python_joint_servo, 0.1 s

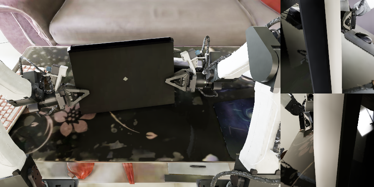R joints -1 123 61 0 -90 -34, 368 -116 83, 1 100 0, 88 -1 -48, 20. L joints 15 114 40 8 90 36, 318 190 74, 26 -97 0, -85 -22 48, 20. Camera -81 -12 562, 62 1 -78, 0 -100 -1
right.servo_j([-0.010, 2.151, 1.064, -0.003, -1.569, -0.586])
right.gripper.move(0.020)
left.servo_j([0.254, 1.986, 0.705, 0.141, 1.571, 0.634])
left.gripper.move(0.020)

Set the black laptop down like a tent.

right.servo_j([-0.006, 2.158, 1.044, -0.077, -1.492, -0.597])
right.gripper.move(0.051)
left.servo_j([0.253, 1.988, 0.674, 0.152, 1.491, 0.564])
left.gripper.move(0.051)
